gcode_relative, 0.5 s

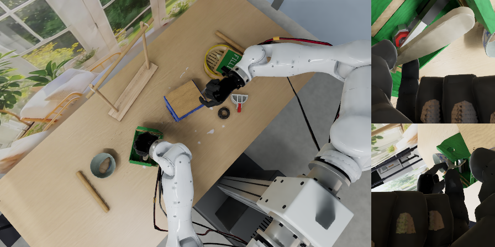R 420 -149 207, 33 33 -88, -5 -93 -37, 18, tips -2 -138 175, 3 -176 180, 3 -140 115, 13 -136 104, 23 -130 90. L 474 131 113, -5 -21 -98, 87 47 -15, 11, tips -19 140 179, -20 173 182, -9 137 114, 2 136 103, 13 133 91. Camera 287 129 1130, 12 -16 -98, -75 -66 1

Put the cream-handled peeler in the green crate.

T1 G91 G1 X0.0 Y0.0 Z0.0 A0.0 B0.0 C0.0 S20.3
T2 G91 G1 X-0.9 Y-1.3 Z-37.0 A-1.6 B-1.0 C-0.1 S0.0
